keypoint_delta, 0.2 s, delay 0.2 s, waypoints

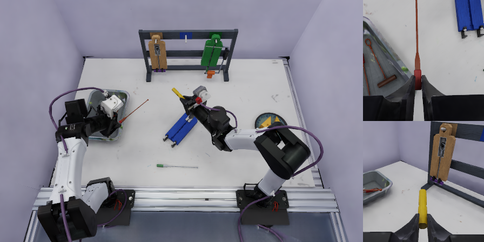R 2 780 504, -63 -7 77, 77 -3 63, 13. L -254 801 405, 52 62 60, 75 2 -67, 9. Camera 966, -1 89 46, 100 1 0

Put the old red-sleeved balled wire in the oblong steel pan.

R499500499505496502484497486 L437515520480509508492511492
